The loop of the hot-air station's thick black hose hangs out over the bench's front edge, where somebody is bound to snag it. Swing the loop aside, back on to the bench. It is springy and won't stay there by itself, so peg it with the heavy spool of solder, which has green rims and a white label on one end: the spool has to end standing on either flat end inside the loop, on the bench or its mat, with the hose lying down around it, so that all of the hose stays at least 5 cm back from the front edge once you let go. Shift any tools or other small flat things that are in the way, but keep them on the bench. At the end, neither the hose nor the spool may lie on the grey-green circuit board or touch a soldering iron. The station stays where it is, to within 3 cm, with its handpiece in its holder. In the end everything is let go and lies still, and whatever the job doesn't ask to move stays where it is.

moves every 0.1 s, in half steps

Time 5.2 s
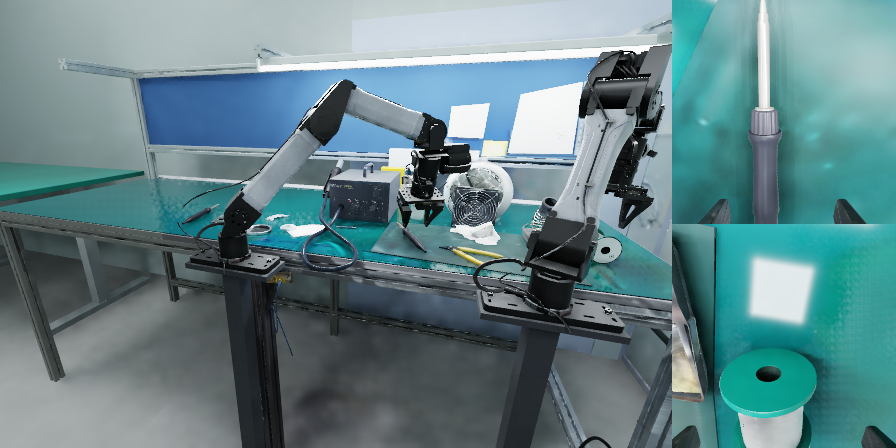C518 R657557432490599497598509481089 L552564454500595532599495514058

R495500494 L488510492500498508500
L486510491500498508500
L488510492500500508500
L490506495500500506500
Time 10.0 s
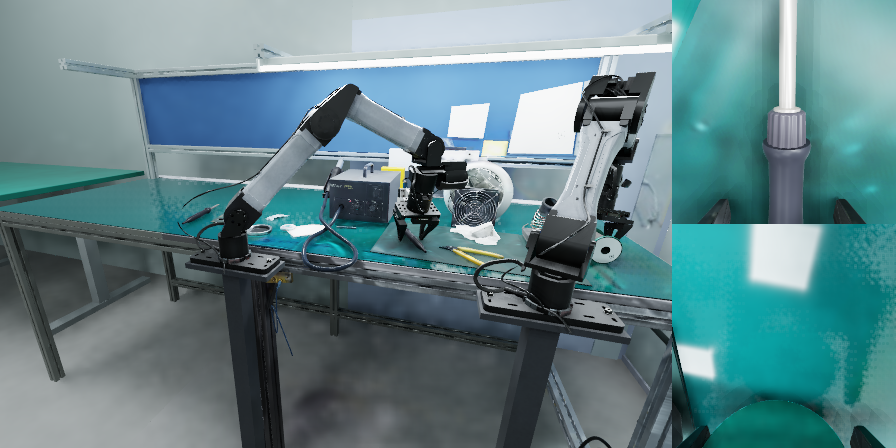C518 R653572431486597478598510483077 L549573452497595531599499514058

R500496500
R503494500
R501494501
R501494501
R501494501
R501494501
R501494501
R501494501
R503494500
R503494500
R501496501
R501496501
R501496501
R503496500
R501496501
R501496501
hold
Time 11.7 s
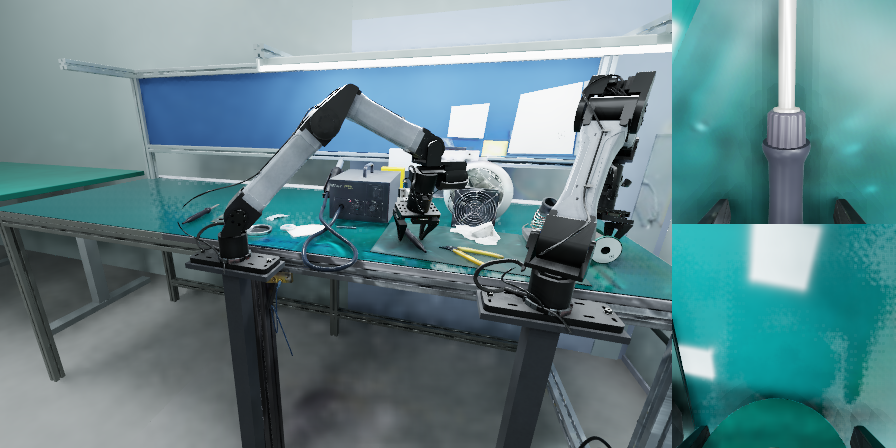C518 R653571431486597478598510483077 L549573452497595531599499514058

hold
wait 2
R500498500500500500460 L500498500500500500460
R500498500500500500460 L500498500500500500460
R503500500499500499460 L500498500500500500470
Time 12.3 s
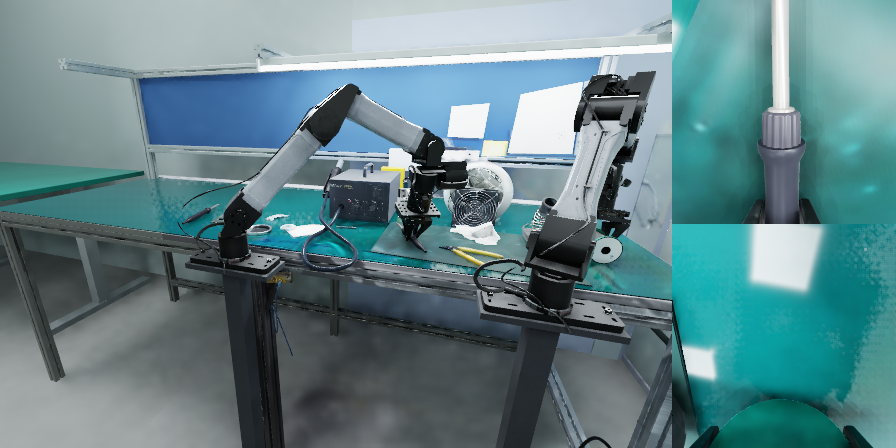C518 R653571431486597479598511483066 L549573452497595531599499514020

R503500500499500499460 L500498500500500500489
R503500500499500499460 L500498500500500500490
L500498500500500500490
L500498500500500500490
R503492497 L500492497
R502486496500500500490 L499486496
